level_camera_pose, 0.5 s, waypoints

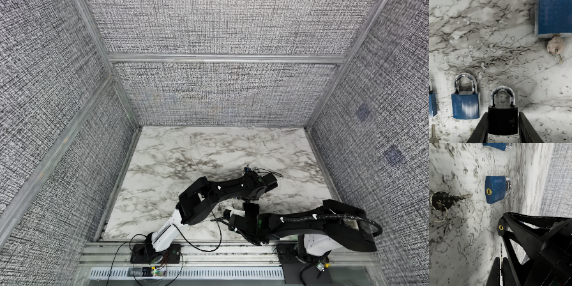R 160 824 312, 1 57 82, -2 -82 57, 1. L 149 847 371, -8 94 33, 100 9 -2, 32. Camera 887, 0 77 64, 100 -1 0
R540706328501557582498418557001 L537712343492594533600509498032

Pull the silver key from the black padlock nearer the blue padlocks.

R540712326501565576499424565000 L539714344497591541600503500000
